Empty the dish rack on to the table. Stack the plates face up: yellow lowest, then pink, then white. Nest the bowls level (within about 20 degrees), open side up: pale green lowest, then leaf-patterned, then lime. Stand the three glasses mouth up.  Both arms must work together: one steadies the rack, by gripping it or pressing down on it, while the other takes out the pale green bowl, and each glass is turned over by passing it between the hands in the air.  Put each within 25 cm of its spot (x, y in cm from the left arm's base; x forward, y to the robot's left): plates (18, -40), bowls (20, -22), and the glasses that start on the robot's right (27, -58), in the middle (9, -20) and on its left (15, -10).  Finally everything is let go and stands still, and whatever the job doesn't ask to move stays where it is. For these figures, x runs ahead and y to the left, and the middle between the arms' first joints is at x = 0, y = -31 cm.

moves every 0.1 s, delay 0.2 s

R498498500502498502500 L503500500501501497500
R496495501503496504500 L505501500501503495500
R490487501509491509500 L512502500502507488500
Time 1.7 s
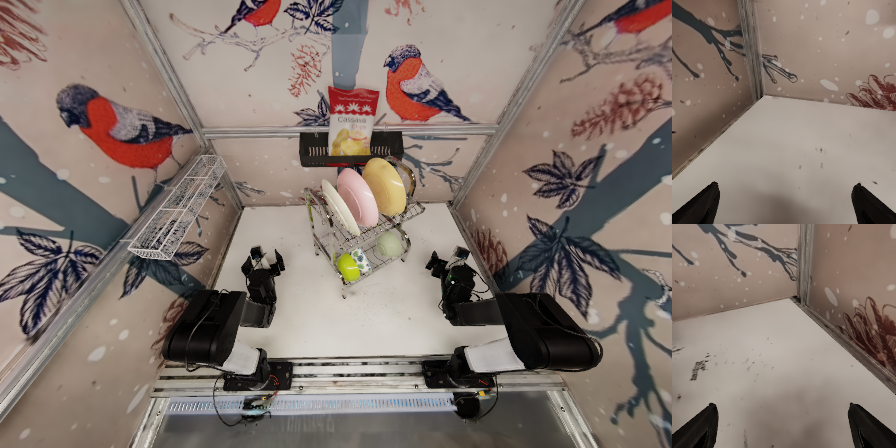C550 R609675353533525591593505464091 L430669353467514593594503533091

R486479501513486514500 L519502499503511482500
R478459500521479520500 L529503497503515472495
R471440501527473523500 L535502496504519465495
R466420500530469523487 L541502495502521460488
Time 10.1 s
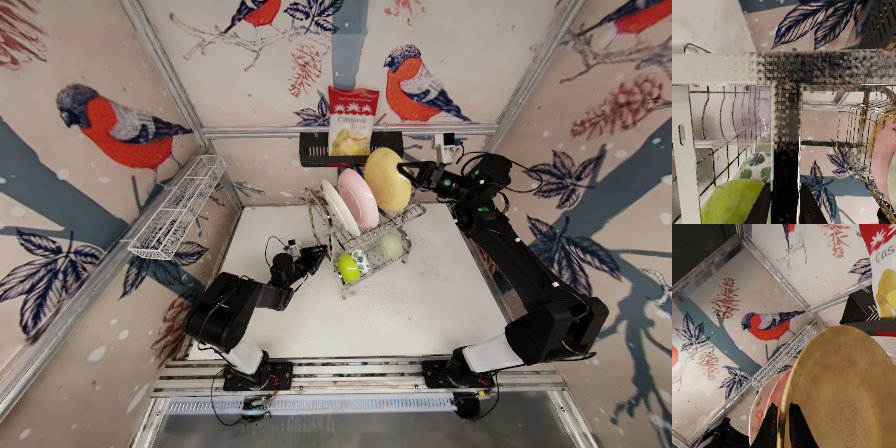C550 R542572363410484540518569570007 L491663355569510572508400506019

R501454450520522491493
R511464432522529486493
R522471425524533482493
R535496436520535477493
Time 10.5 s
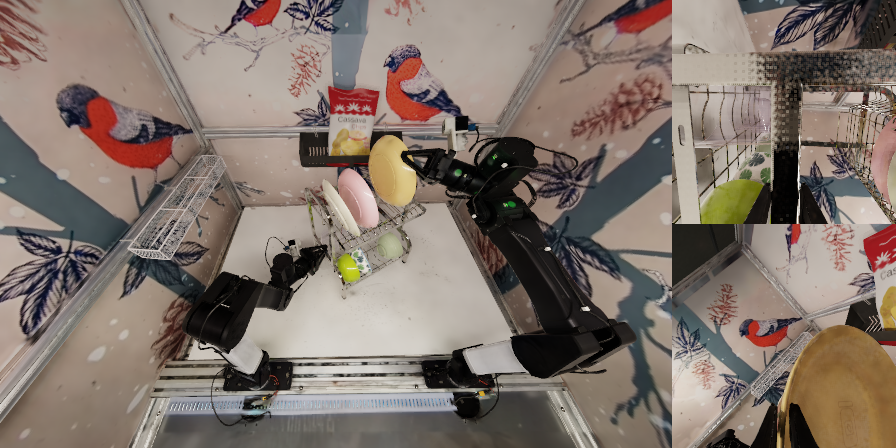C550 R541564351415488551532565569007 L491663355569510572508400506019

R540520454513535474493
R542543475505534472493
R541555487500532471493
R540559495498529472493
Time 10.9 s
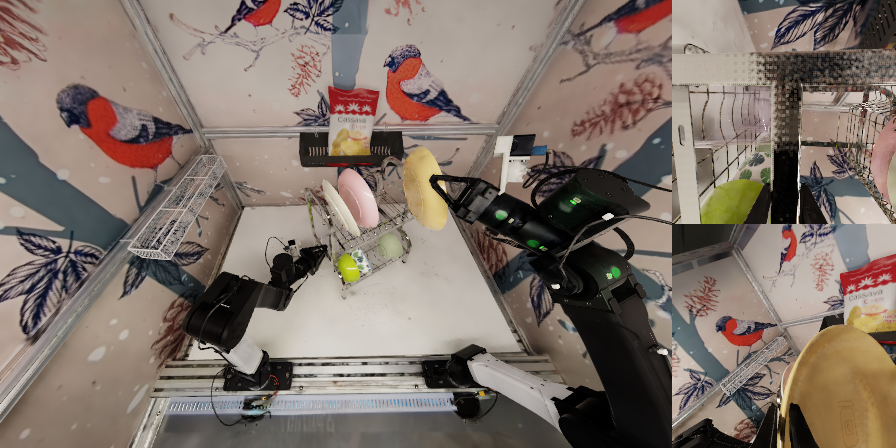C550 R552570325434503575568546557007 L491663355569510572508400506019

R540556498497526473493
R537552503497524475493
R533550507496523477493
R526551513495521478493
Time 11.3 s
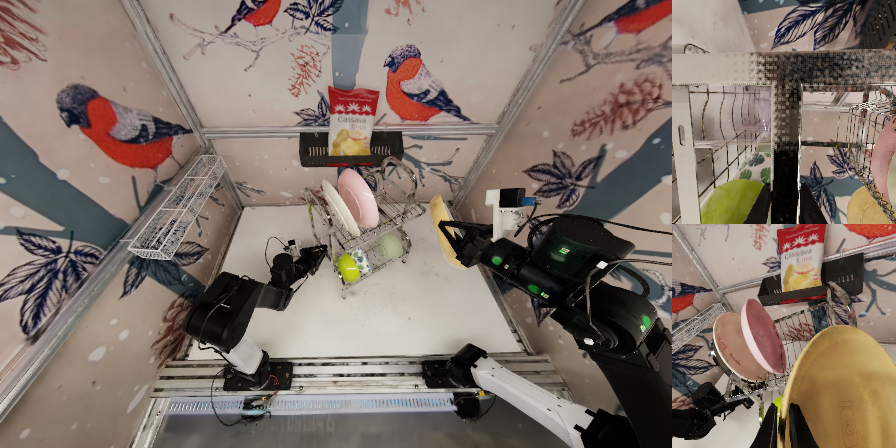C550 R562592320456529585588531536007 L491663355569510572508400506019

R521551517495521480493
R514553523495521481493
R508553526495521483493
R502554528496521484493
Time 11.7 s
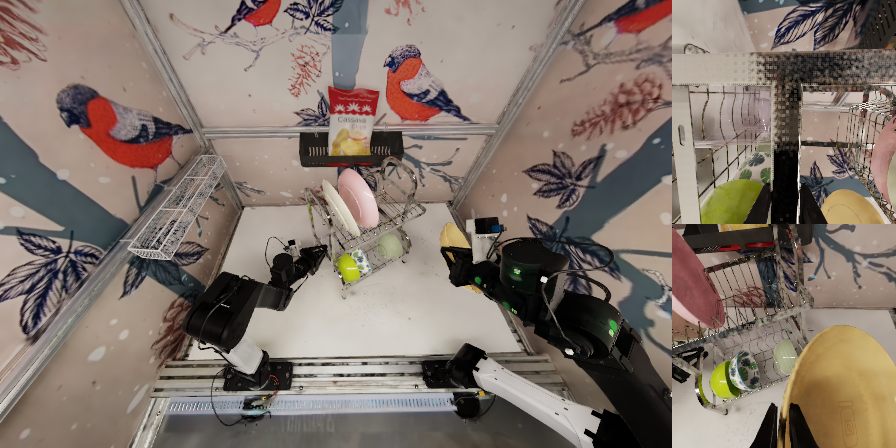C550 R570616320482550585598509515007 L491663355569510572508400506019

R498556529496521484493
R494558527498520484493
R492557526501519484493
R490558523503516484493
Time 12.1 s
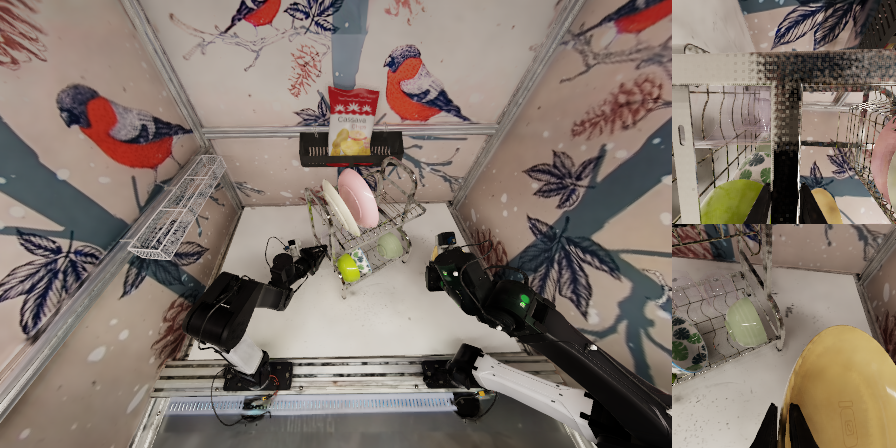C550 R571645325516566573598480497007 L491663355569510572508400506019

R490555521506514485493
R492555518507511485493
R492556515507508485493
R494552512507506487493
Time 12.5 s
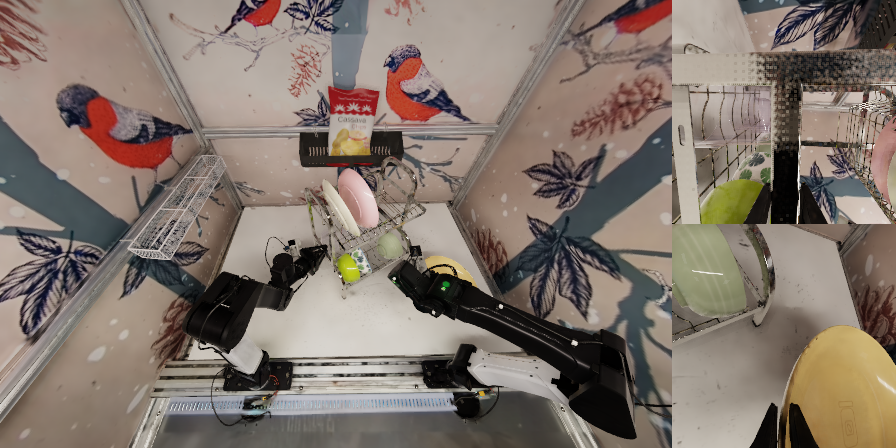C550 R571668327539565565589457489007 L491663355569510572508400506019

R494548511507504490493
R494533511509502494493
R494521511509501497493
R493507511509500500493
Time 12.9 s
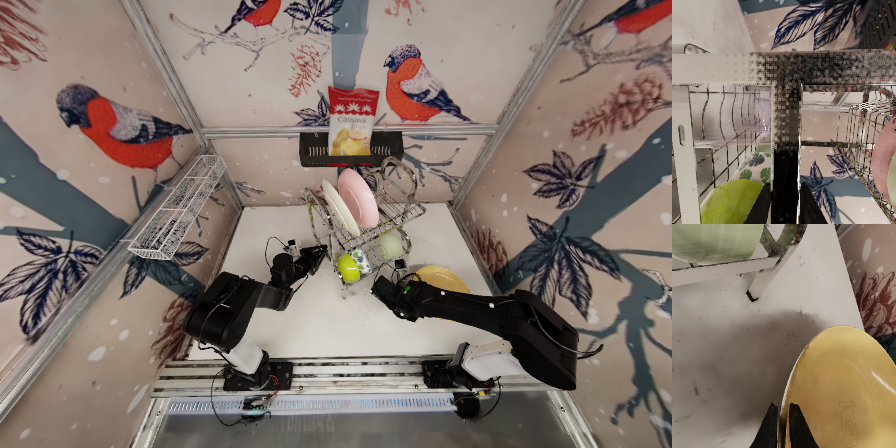C550 R571684327550561562583445487007 L491663355569510572508400506019

R494500510509499500493
R496498508507499499493
R497498507506499498493
R497498507505499498493
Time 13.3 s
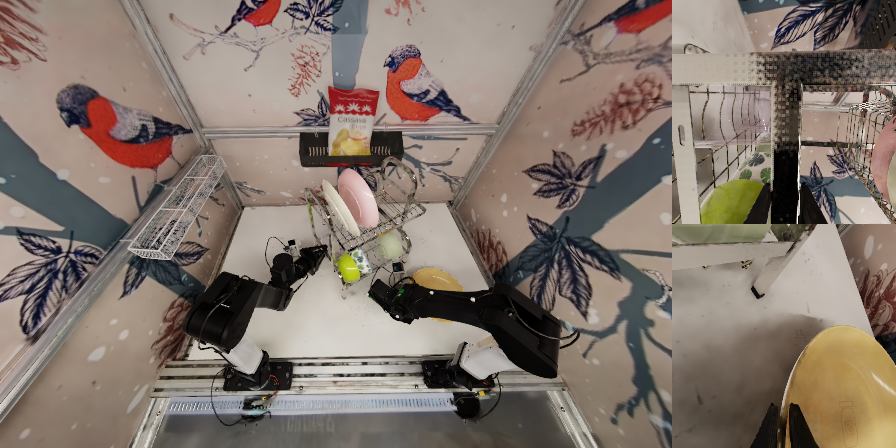C550 R570687328549559564583447485007 L491663355569510572508400506019

R497498507505499498493
R497499505504499498493
R498500503502499498493
hold
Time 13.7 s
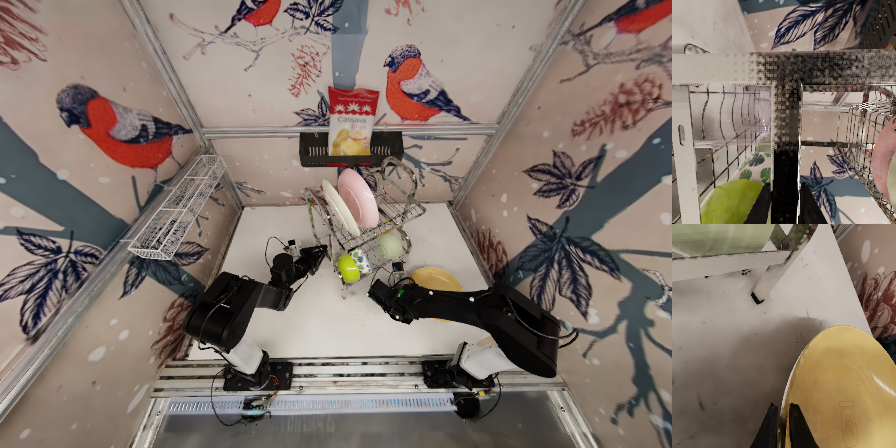C550 R570686329549557566583448483007 L491663355569510572508400506019

hold
hold
hold
hold
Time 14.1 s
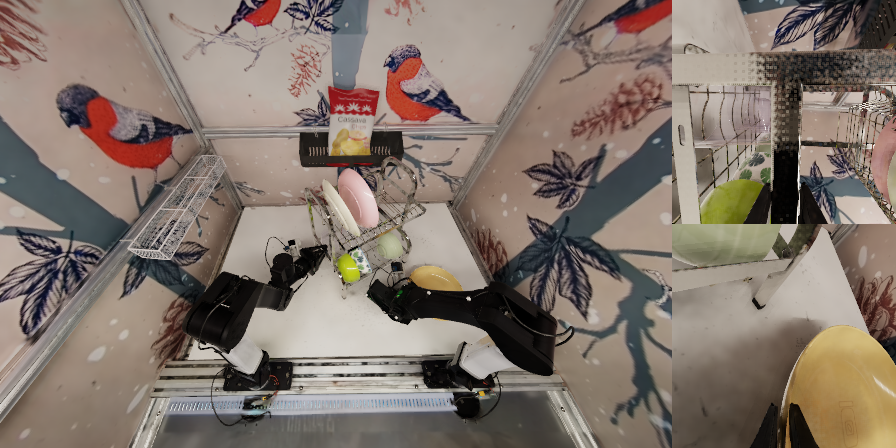C550 R569686329549555567583447482007 L491663355569510572508400506019

R501505501498500500493
R502510502496500501493
R502515502496500502493
R501518502496500503493
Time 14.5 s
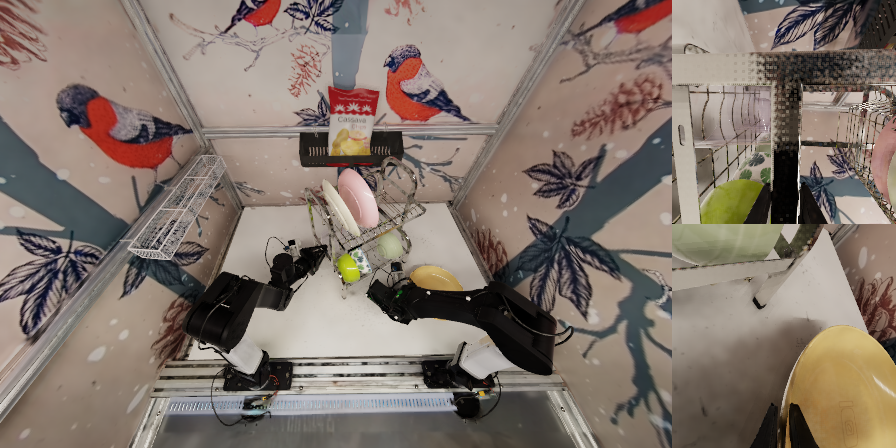C550 R569686330549555567583446483007 L491663355569510572508400506019

R500518502496501504493
R499517502496501505493
R498513501496501505493
R498512500496500505493
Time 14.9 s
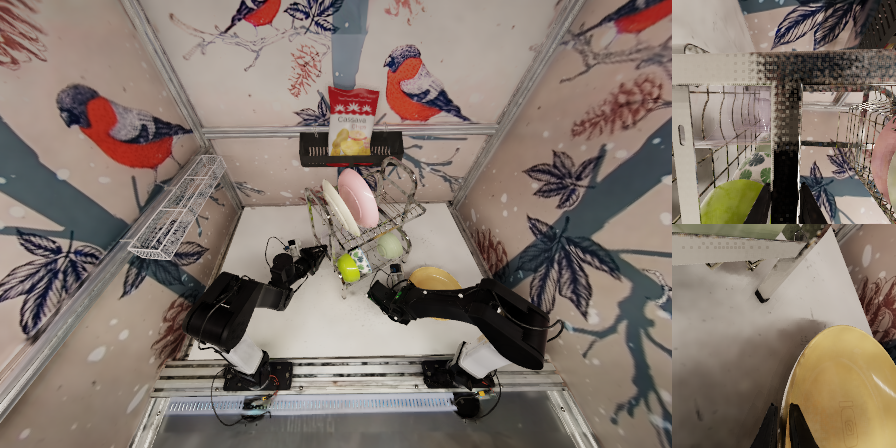C550 R570690330550556566582445484007 L491663355569510572508400506019

R498513500496500505493
R499513499497501504493
R499511499497501504514
R500507499497501504500
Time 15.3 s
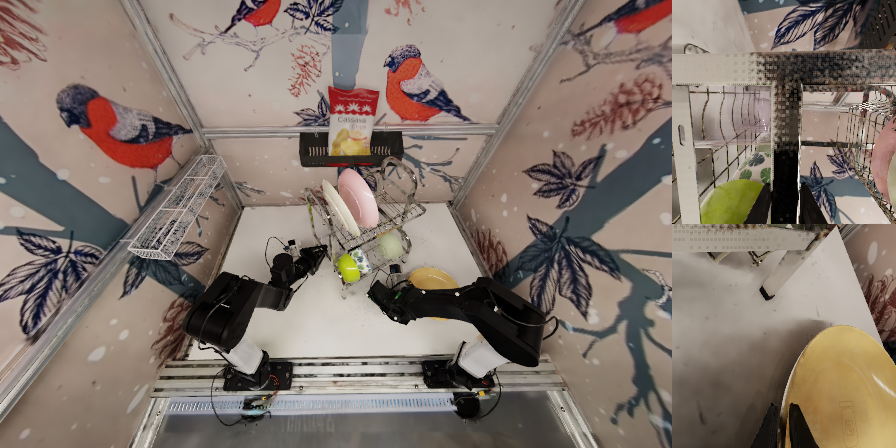C550 R570692330549557566582445485007 L491663355569510572508400506019

R501504499497501505509
R501504499498501505500
R500503499498501505500
R499503500498501506500
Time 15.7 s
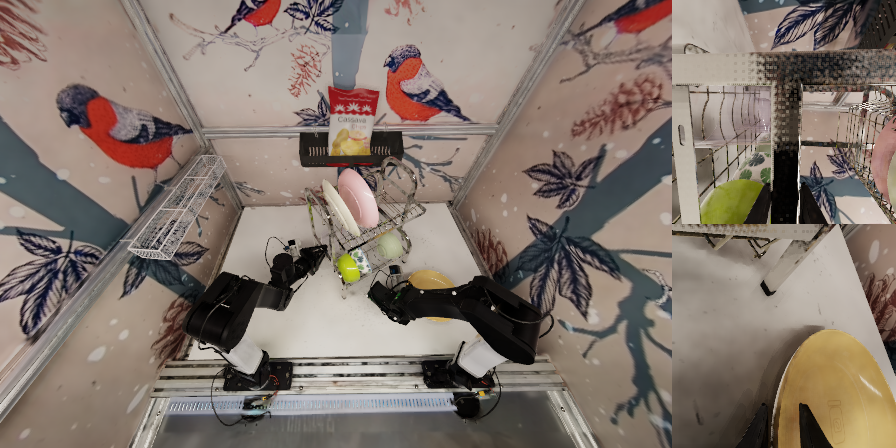C550 R571693330550557565582444486018 L491663355569510572508400506019

R498502500498501506500
R498502500499501506500
R498502500499502506500
R498502500499501506500
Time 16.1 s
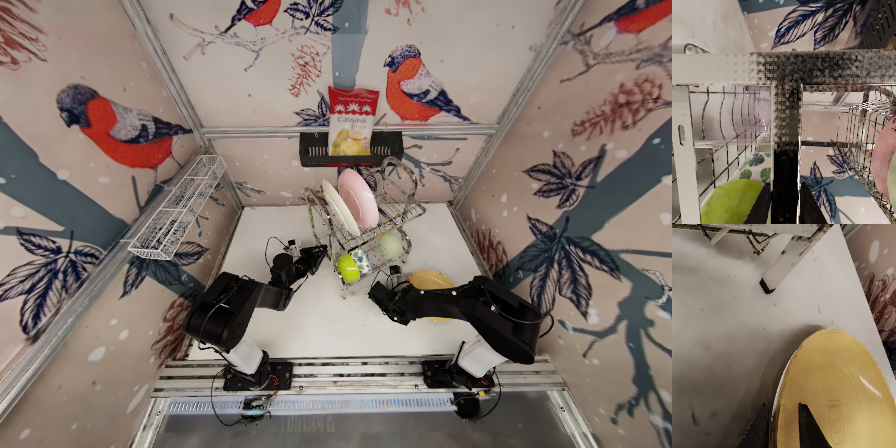C550 R571694330550557565581444487018 L491663355569510572508400506019

R498502500499501505500
R498501500499501504500
R498501499
hold
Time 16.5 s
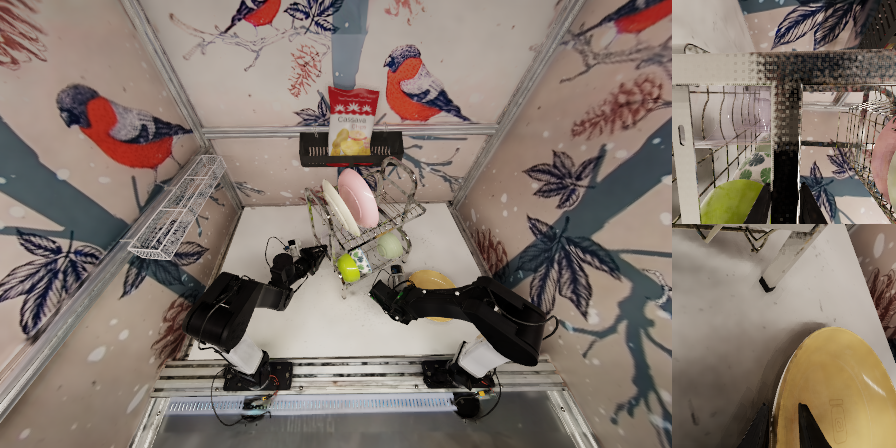C550 R571694330549559564583447486018 L491663355569510572508400506019

hold
hold
hold
R496495497
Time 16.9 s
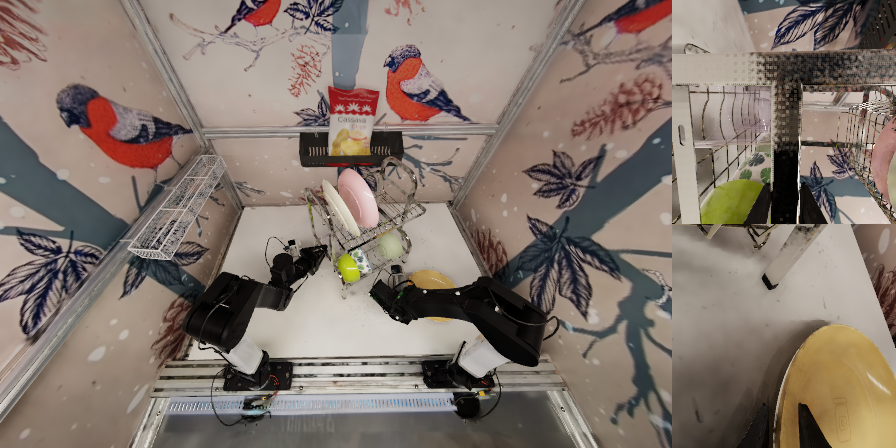C550 R571694330548560564584448486018 L491663355569510572508400506019

R493492494
R488483487
R484476482
R481466478501499502500
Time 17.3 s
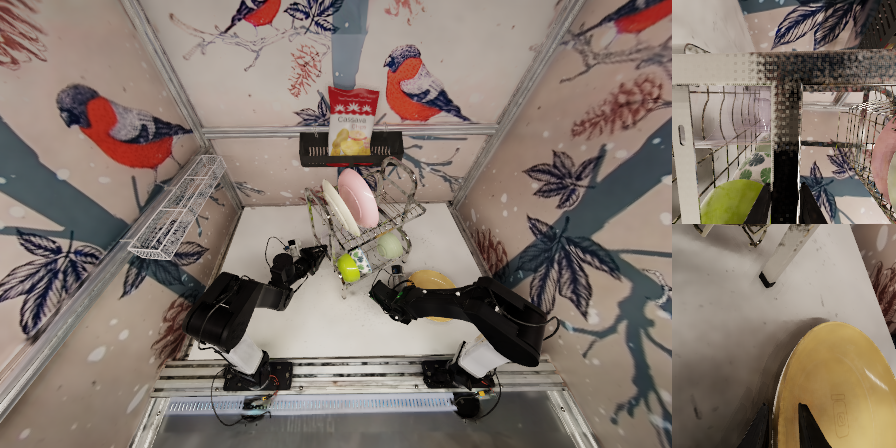C550 R570693328548561563584448486018 L491663355569510572508400506019

R482460476501500504500
R481457484501500514500
R479457493501499524500
R481453502501496533500
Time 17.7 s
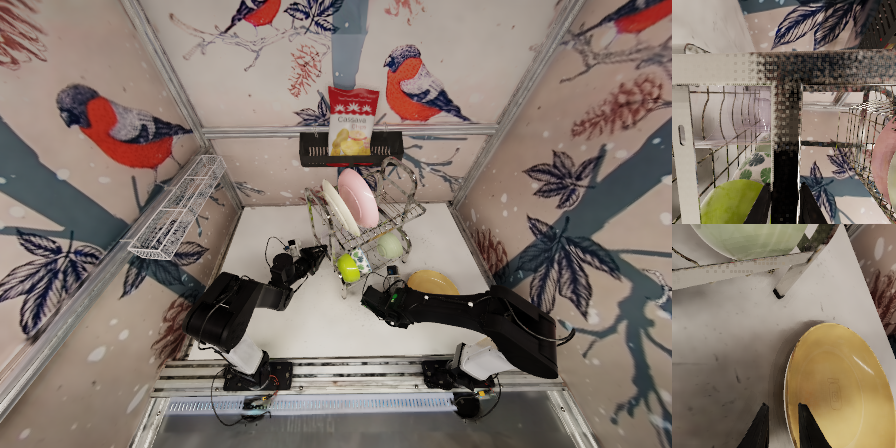C550 R560681323541562567589457486018 L491663355569510572508400506019

R479448508501492538500
R482441511501487539505
R481435512503481538505
R481430508506476536506
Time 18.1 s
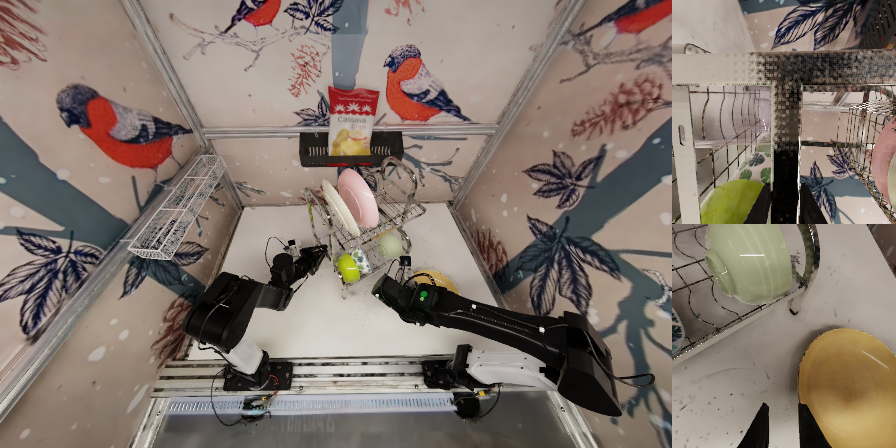C550 R558664324514571569599495486020 L491663355569510572508400506019

R479426504510472535500
R475423500513469534500
R471419498516467533500
R466416499518466532505
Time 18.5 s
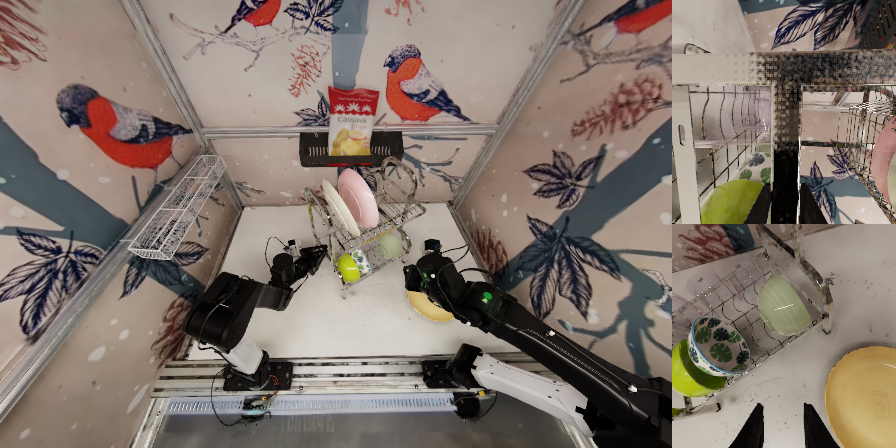C550 R559644326477564573594533501026 L491663355569510572508400506019

R462412500520465532505
R460411504522465531505
R460410507523465530500
R462413514524464528500
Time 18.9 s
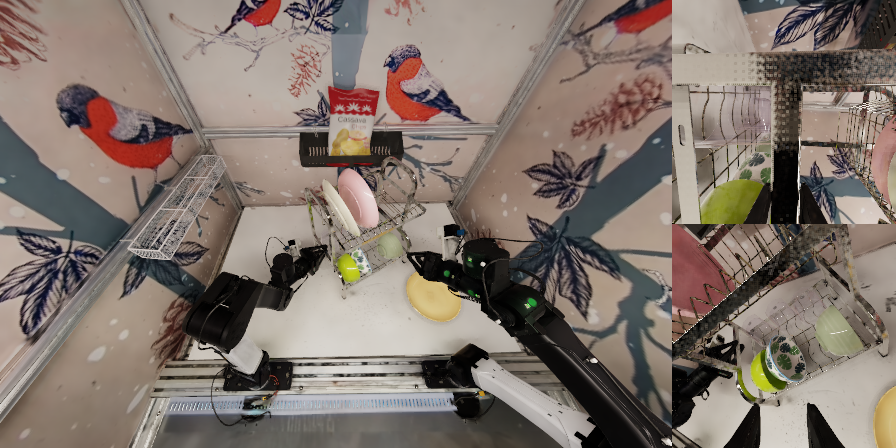C550 R553622328441540570574562528032 L491663355569510572508400506019

R465413519524463527500
R467424524524464523500
R469433525524465520500
R468445521523469516500
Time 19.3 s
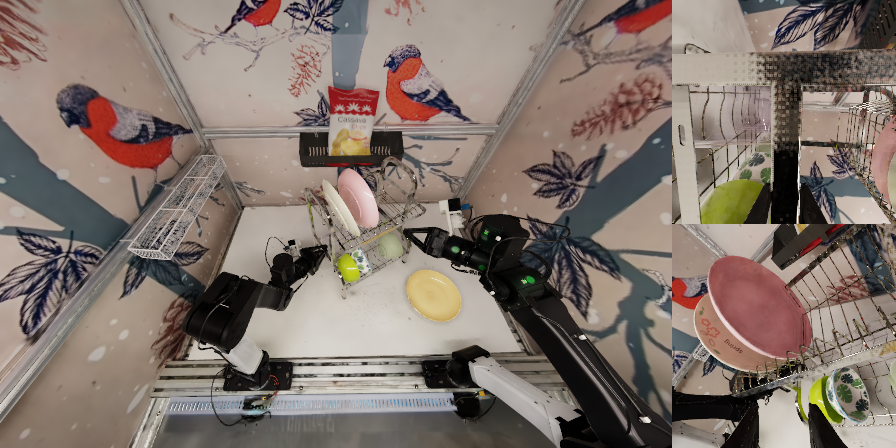C550 R546607338419517557549573548033 L491663355569510572508400506019

R468452520524473513500
R472462512521480509500
R476469505518486506500
R483474495515491504500
